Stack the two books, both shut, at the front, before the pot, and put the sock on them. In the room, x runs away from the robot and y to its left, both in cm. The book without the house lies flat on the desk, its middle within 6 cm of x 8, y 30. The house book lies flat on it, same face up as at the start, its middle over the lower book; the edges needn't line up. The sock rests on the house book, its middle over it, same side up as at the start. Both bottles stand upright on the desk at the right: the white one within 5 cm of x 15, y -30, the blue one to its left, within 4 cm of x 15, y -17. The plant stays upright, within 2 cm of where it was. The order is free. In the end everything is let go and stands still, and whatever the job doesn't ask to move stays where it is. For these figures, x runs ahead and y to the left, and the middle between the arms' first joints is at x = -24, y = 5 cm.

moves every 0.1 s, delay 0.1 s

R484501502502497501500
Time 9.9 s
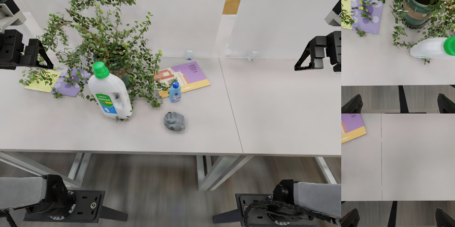C555 R589566330500589546600502497093 L412567333503590544600498499093

R468502504504493502500
R442503505506488503500
R427501506509486505500
R419500508511486506500
R420500511512488507500
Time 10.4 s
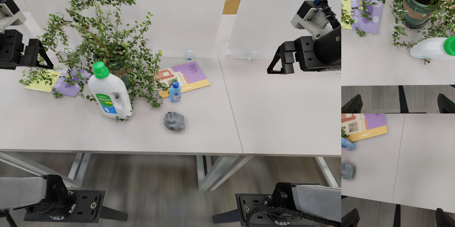C555 R565568332487586549598504519093 L412567333503590544600498499093

R421500514513489507500
R421499515513490507500
R420498517514489507495
R419499519513489508495
R418501520513488508500
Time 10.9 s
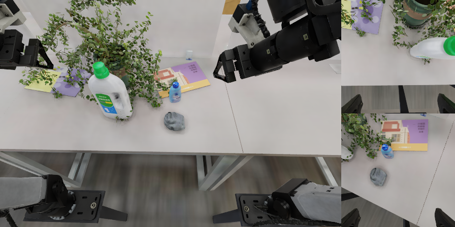C555 R531570334469578554590507543089 L412567333503590544600498499093

R416500520513488508500
R415498519513487508500
R413497518514486509500
R412492518514485510500
R410486517516484511500
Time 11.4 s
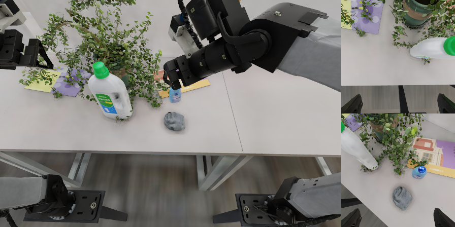C555 R498577338454571552579506561089 L412567333503590544600498499093

R409483517516483511500
R408484515516482511500
R416486512514483510495
R424487509513483509495
R444486505510487508500
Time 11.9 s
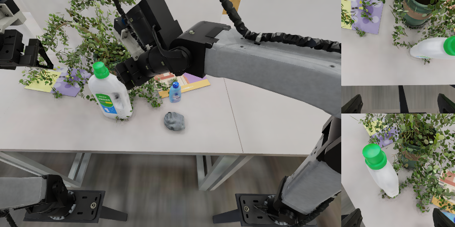C555 R465578344438560551564502577084 L412567333503590544600498499093

R459485503508490507500
R476486500506493505500
R484487499505495504500
R489491499503496503500
R490493498502497503500
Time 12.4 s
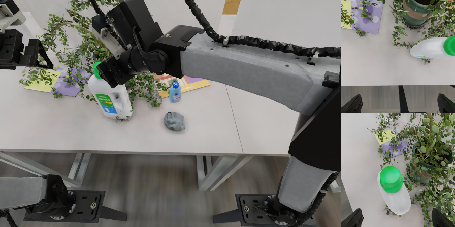C555 R457576345432555549559500581084 L412567333503590544600498499093

R491493498502497503500
R491494498502498503500
R492495499502498502500
R494496499
R497498500
